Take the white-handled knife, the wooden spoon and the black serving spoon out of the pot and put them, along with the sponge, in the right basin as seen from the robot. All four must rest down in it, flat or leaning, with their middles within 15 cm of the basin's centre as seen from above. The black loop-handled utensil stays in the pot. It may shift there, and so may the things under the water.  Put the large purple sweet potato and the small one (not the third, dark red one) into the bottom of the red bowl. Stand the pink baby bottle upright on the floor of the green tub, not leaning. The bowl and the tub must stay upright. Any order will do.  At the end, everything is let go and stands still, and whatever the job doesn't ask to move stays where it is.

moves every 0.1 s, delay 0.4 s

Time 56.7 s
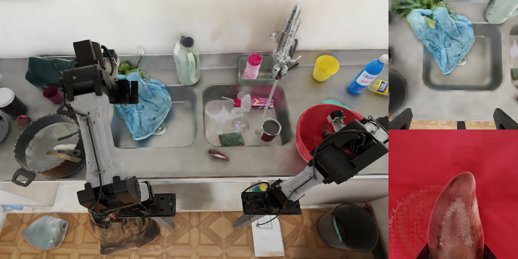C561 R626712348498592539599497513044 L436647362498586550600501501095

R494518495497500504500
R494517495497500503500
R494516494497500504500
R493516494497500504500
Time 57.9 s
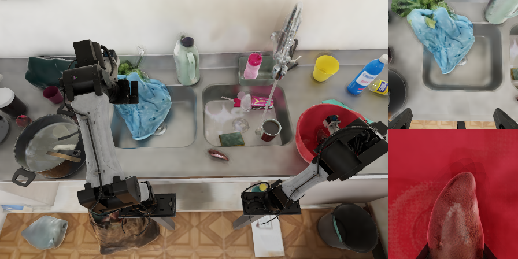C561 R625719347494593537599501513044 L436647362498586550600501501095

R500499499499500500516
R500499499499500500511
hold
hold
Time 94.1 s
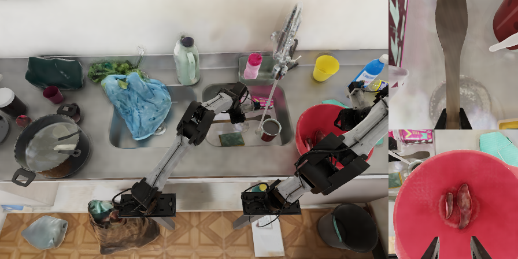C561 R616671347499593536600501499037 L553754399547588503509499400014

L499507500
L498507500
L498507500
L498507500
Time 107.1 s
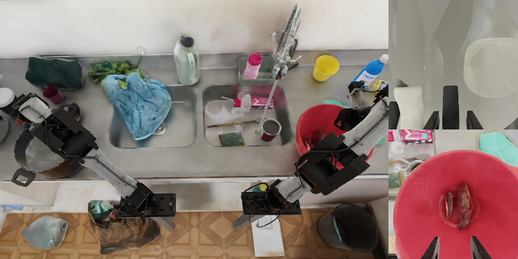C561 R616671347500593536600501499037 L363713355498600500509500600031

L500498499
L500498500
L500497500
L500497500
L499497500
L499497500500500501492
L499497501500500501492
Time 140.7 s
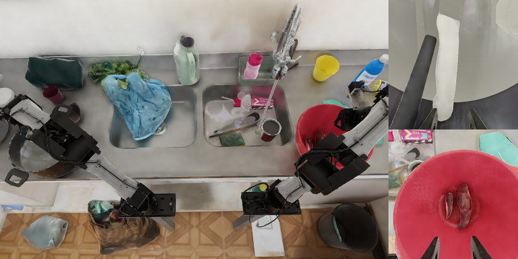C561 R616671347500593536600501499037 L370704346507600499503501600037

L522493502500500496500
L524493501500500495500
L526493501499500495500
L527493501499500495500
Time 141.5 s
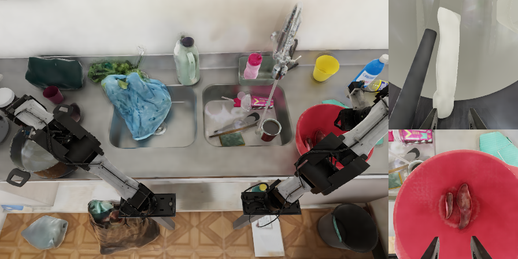C561 R616671347500593536600501499037 L373704346506600500502500600037

L519493500499500495500
L519493500499500495500
L518493499499501495500
L515494499500501496500
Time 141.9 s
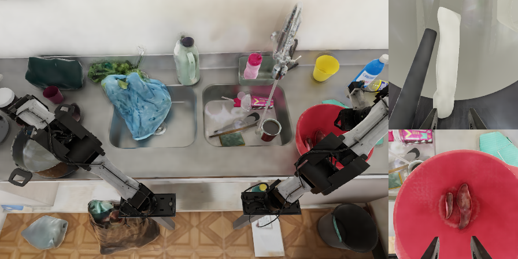C561 R616671347500593536600501499037 L374704346506600500502500600037

L509495498
L503497499
L499498499
L497498499
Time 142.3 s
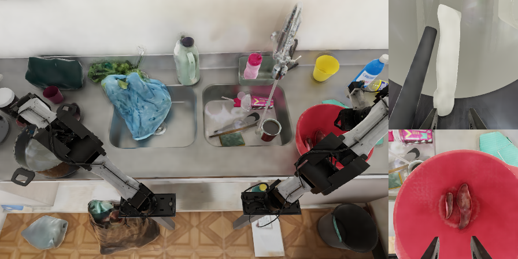C561 R616671347500593536600501499037 L377703347508600499502501600037

L497499499
L497499499
L497499499
L497499499
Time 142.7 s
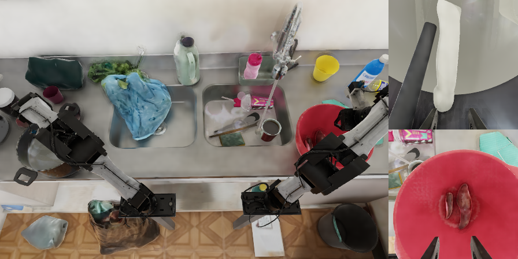C561 R616671347500593536600501499037 L380702347511599499503500600037

L497499499
L498499499
L498499500
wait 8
L486503502500503504500
L476506503500506507500
L470508504500508508500
L469514502500506508500
L472521500500504507500
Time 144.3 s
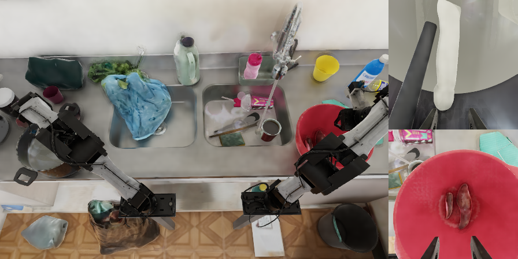C561 R616671347500593536600501499037 L380702347511599499503500600037

L477524498500503506500
L481525497499502505500
L483522498499501504500
L484520501500501504500
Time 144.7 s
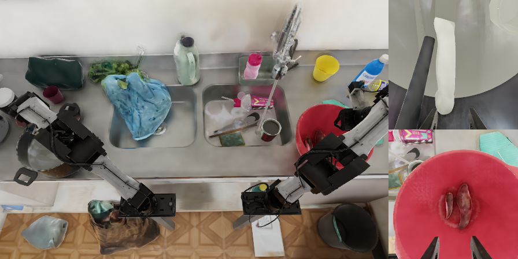C561 R616671347500593536600501499037 L376702347507600500509500600037

L485521501500500503500
L488523501
L488524501
L488522501
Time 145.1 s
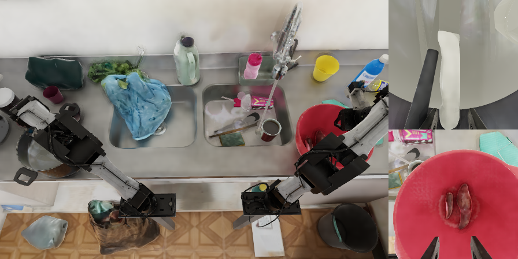C561 R616671347500593536600501499037 L374705346504600500511500599037

L488520501
L489517501
L489516500
L490516500
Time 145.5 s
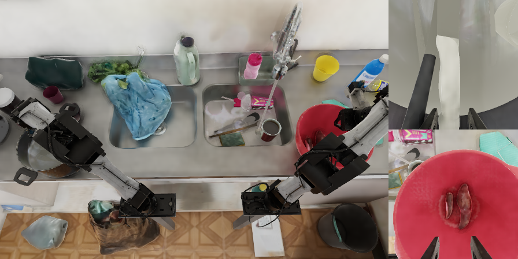C561 R616671347500593536600501499037 L374707346504600500512500599037

L490515500
L491513499
L494508499
L496503500
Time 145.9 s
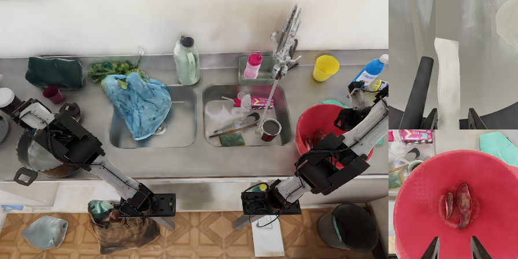C561 R616671347500593536600501499037 L373708346503600500512499599037

hold
hold
hold
hold
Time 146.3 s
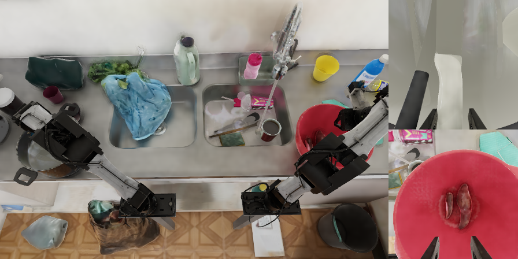C561 R616671347500593536600501499037 L371712346503600499511500599037

L501499500500500500492
L501499500500500500492
L501500500500500499484
L501499500500500500484
L501499502501500499485
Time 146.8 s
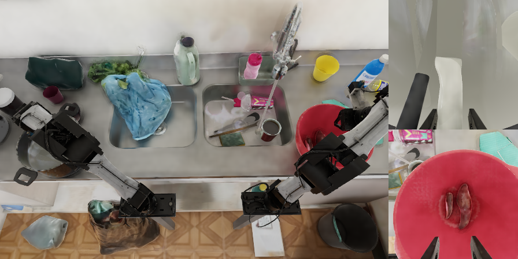C561 R616671347500593536600501499037 L370712346502600499511500599035

L501499502501500499485
L501500502501500499492
L501500502501500499492
L501479502501500502492
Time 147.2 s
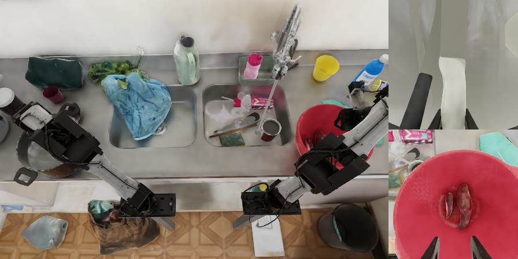C561 R616671347500593536600501499037 L370712345502600498511502599024

L501457502501500504490
L502437501502500508490
L503423501503500512490
L506416498503500517490
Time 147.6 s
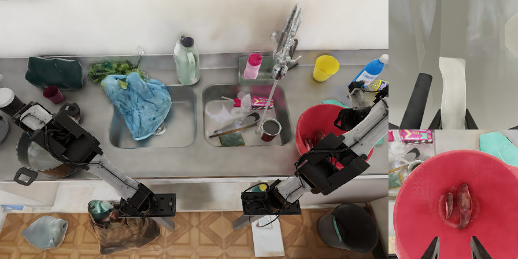C561 R616671347500593536600501499037 L370712345502600498511502599024

L508414498503500521490
L507438496501499516490
L503461495500498511490
L499481495499497507490
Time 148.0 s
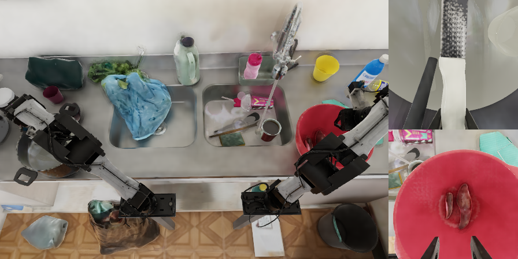C561 R616671347500593536600501499037 L370699346498600500512500599024

L497489496499497505490
L496489497500497505490
L496489498501498505490
L496489499501498505490
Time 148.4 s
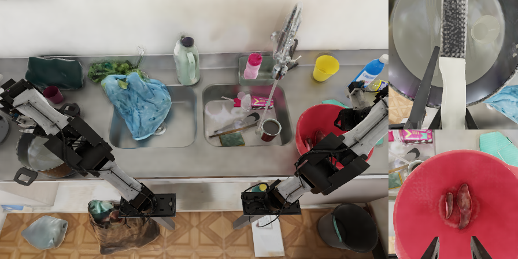C561 R616671347500593536600501499037 L373683346486599502514500599024

L497489500501499505490
L498490500502499504490
L499491501502500503490
L499495501
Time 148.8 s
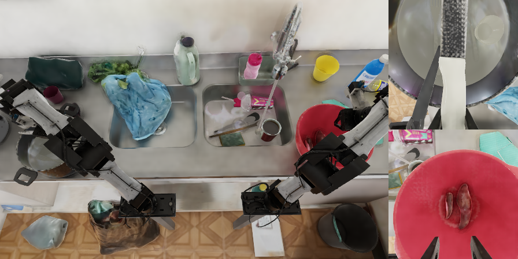C561 R616671347500593536600501499037 L373683345486599500512501599024

L499499502
L499502501
L499502501
L499502501
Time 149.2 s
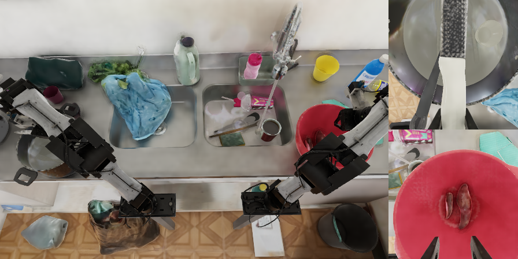C561 R616671347500593536600501499037 L373680345482598501511501599024

L499502501
L500502501
L500502501
L500502501
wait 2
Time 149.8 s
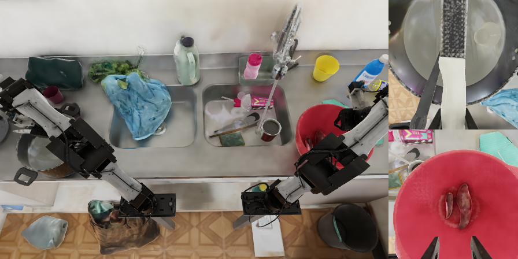C561 R616671347500593536600501499037 L373680345481598501511501599024

L515502503500507500490
L530501506500515500490
L532501505499515500490
L537496506500519501490
L537496506501520502490
L532500503500517501490
L535500505501519501490
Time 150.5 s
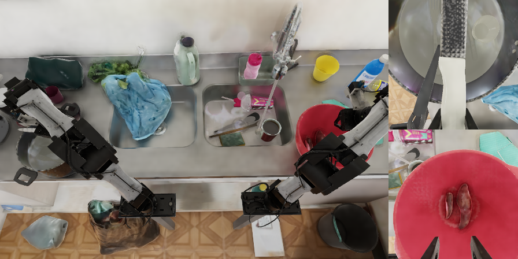C561 R616671347500593536600501499037 L377681346482598502518501598024

L537501507501520501490
L532502505501517500490
L536501507501519500490
L537502507501520500490
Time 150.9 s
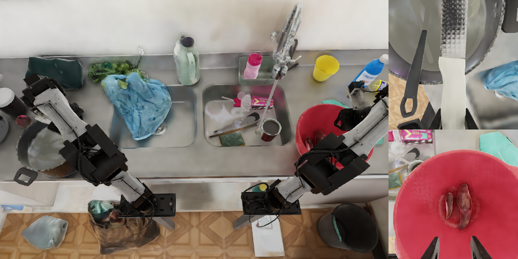C561 R616671347500593536600501499037 L388679348480598506536502593024

L532504504500517500490
L536504506501519500490
L537506507501520500490
L531506505501517499490
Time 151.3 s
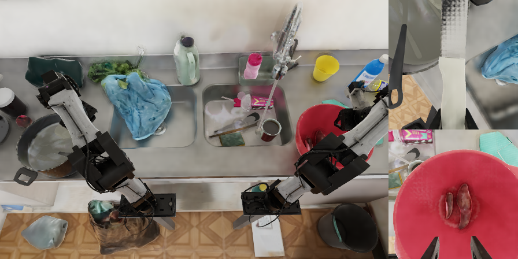C561 R616671347500593536600501499037 L399679351481598511554502584024

L534507507501519499490
L536508508501520500490
L530508506500516500490
L534508507501518500490
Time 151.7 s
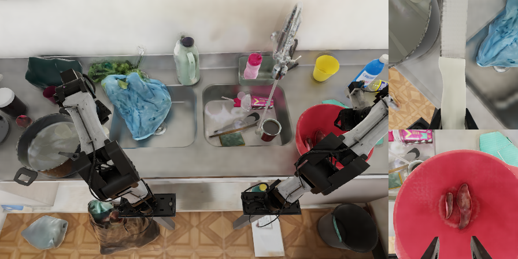C561 R616671347500593536600501499037 L411680353482597514570502571024

L535509508501519500490
L529509505501516499490
L533509507501518499490
L535510509501519500490
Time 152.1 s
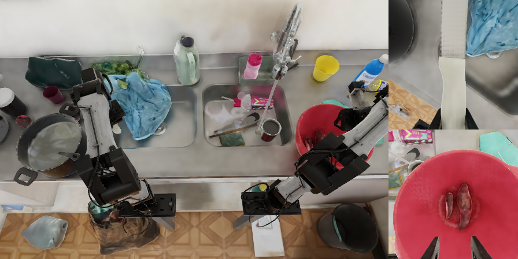C561 R616671347500593536600501499037 L420682356485597517581502559024

L530509507501516500490
L534510508501519500490
L534511508501519500490
L528511506501516499490
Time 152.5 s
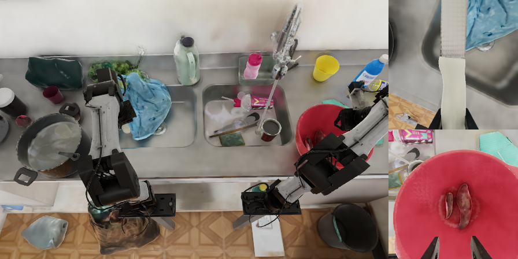C561 R616671347500593536600501499037 L431684359488597520591502542024

L532512507500518499490
L535514509500520499490
L530514508500517499490
L534518508499519499490
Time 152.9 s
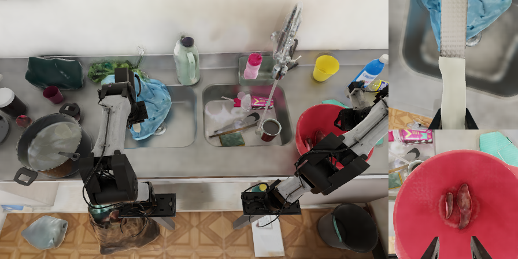C561 R616671347500593536600501499037 L440686361491597523597503525024

L535520509498519500490
L529518508498516500490
L534519509499519500490
L535518509499520499490
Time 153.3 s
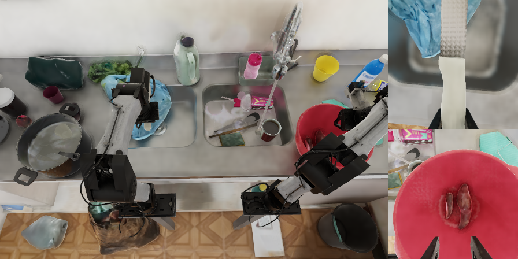C561 R616671347500593536600501499037 L450688364496596526600503507024

L530517508499517499490
L534519508499519499490
L536518510499520499490
L531516509499517499490
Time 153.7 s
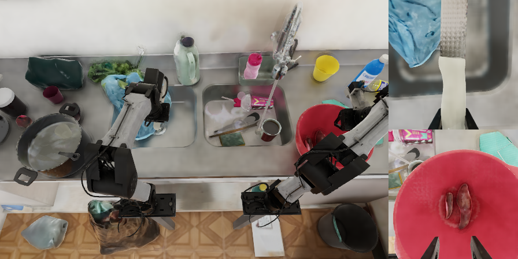C561 R616671347500593536600501499037 L460691367499597526599504489024

L535516510499519499490
L538513513501521498490
L534509513502518498490
L538511514502520497490
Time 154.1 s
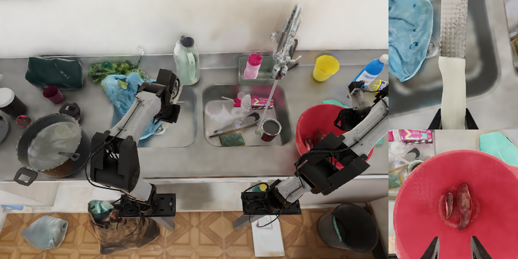C561 R616671347500593536600501499037 L469696369503597525596505471024

L540512514501521497490
L534511513501518498490
L538513513500520498490
L539514512500521498490
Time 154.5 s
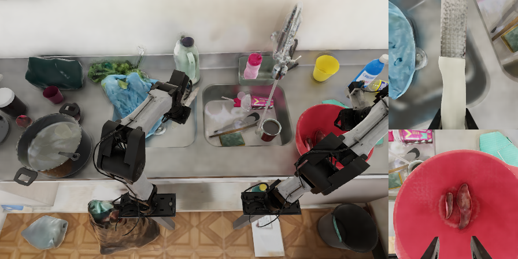C561 R616671347500593536600501499037 L480700372507597523588505452024

L534512512500518497490
L537515511500520497490
L539517511500522497490
L535515510500519497490
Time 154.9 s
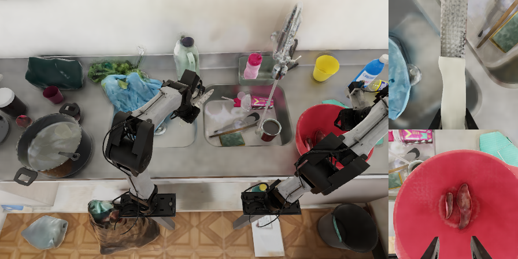C561 R616671347500593536600501499037 L488704375511597522579505439024

L538517510499521497490
L539518509499522498490
L534516510499519498490
L536520507498520498490
